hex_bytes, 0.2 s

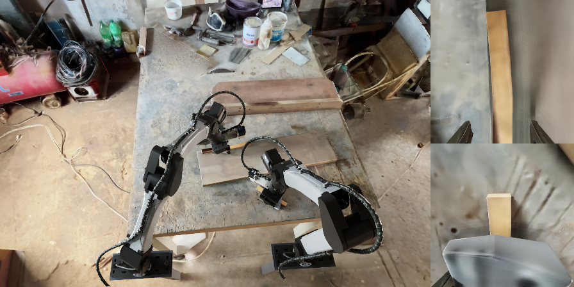R 210 951 318, -1 100 2, 60 -1 80, 75. L 37 935 526, 42 90 7, 17 0 -99, 54. Camera 975, -1 87 50, 100 1 0

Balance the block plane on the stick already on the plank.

8008008008008008009FD8308037968008008006B7
